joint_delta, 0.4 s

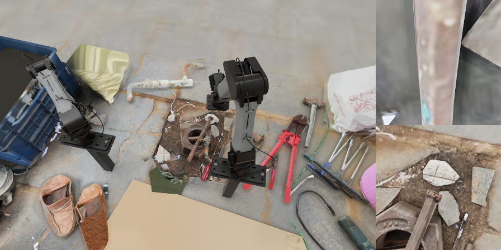R joints 25 111 41 5 6 14, 333 -178 251, 43 8 -90, 17 -99 0, 39. L joints 49 164 51 40 -9 63, 181 557 29, 8 33 -94, -21 -92 -33, 18. Camera -349 -194 1192, 50 11 -86, 22 -98 0

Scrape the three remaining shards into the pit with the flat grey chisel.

R500500500500500500501 L370524421504490291482
